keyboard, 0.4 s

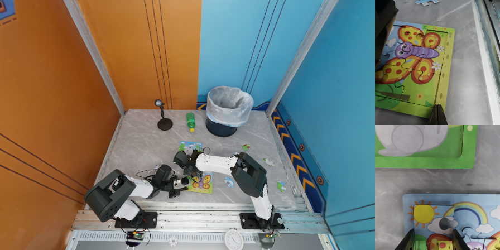R 28 872 362, 3 97 25, 99 0 -12, 39. L -14 878 271, 81 59 5, 7 0 -100, 0. Camera 897, 0 77 64, 100 1 0

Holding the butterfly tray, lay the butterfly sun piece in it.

R> a1 f4 s2 x3 L> a2 f1 s1
